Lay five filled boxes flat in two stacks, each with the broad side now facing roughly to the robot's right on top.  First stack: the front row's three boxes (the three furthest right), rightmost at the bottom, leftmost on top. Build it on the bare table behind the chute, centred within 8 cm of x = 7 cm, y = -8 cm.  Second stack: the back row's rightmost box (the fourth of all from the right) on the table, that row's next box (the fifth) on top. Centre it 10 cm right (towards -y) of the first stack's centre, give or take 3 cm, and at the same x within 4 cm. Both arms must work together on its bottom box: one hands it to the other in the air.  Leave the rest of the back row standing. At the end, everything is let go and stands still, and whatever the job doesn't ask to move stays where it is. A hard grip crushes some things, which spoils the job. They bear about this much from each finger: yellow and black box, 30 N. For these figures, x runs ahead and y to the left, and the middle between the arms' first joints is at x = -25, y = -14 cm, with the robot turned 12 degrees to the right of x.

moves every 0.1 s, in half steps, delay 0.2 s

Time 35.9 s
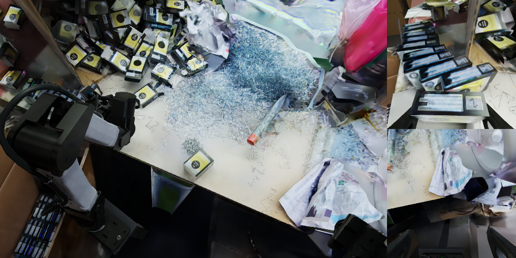C565 R577627258526589538581502442092 L419692361430537561566502575073

L524426485
L520430496512500496500
L515438512521496493500
L508456516520496496500
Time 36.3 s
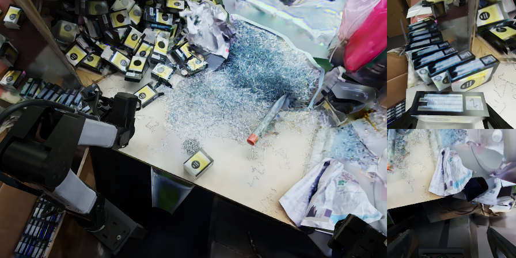C565 R577627258526589538581502442092 L421688357431542559568510573073

L507464512517496498500
L507464512517496498500
L506464511517496498500
L503466510515496499500
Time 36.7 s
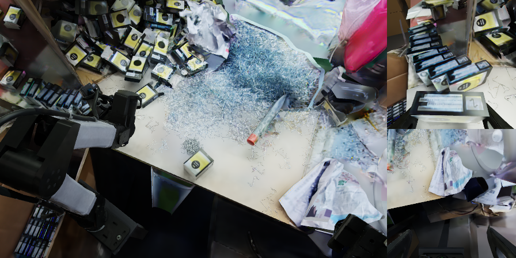C565 R577627258526589538581502442092 L422687358431542559568507573073

L498476505510496502500
L497488504505496502500
L498494501
hold
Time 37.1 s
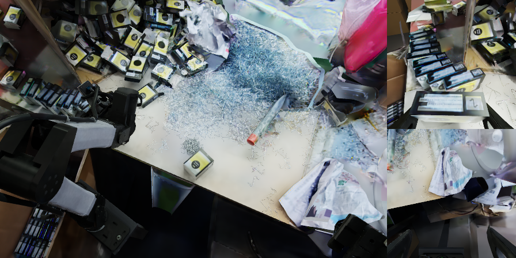C565 R577627258526589538581502442092 L422683359431539561567503575073

hold
hold
hold
L527496488490502489500
